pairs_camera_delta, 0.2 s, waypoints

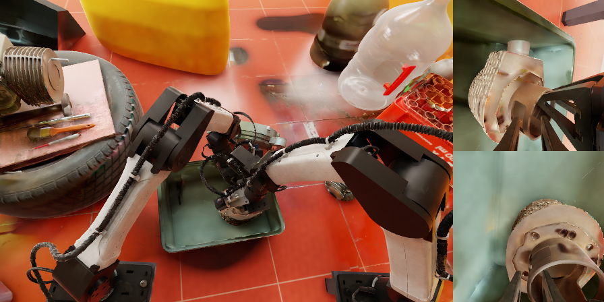R 61 170 688, -17 57 81, -32 -81 50, 23. L 39 113 701, 39 86 31, 24 23 -94, 23. Camera 797, 6 -47 -88

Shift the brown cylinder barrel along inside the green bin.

R: position x=-3 y=+1 z=+1 rotation rx=+0.8 ry=-0.8 rz=+0.0 grip=+1 | L: position x=+0 y=+8 z=+7 rotation rx=+0.6 ry=-0.8 rz=+0.4 grip=+1
